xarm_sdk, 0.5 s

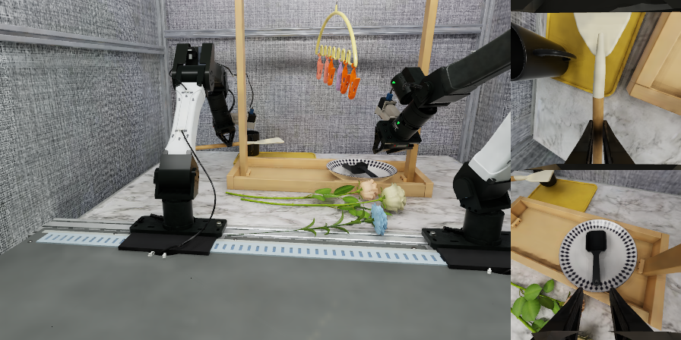R 290 -173 126, 66 28 -70, 35 -94 -5, 37. L 531 296 85, 34 -16 -93, -91 -29 -28, 13. Camera -671 55 344, 95 12 -28, 12 -99 -1
right.set_servo_cartesian([290.1, -173.2, 125.8, -176.1, -45.5, 17.5])
right.set_gripper_position(338)
left.set_servo_cartesian([531.1, 295.9, 85.3, -163.1, -13.9, -76.6])
left.set_gripper_position(123)

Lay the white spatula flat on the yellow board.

right.set_servo_cartesian([290.0, -173.2, 125.9, -176.1, -45.5, 17.5])
left.set_servo_cartesian([562.9, 266.8, 32.6, -163.2, -8.4, -86.5])
left.set_gripper_position(0)
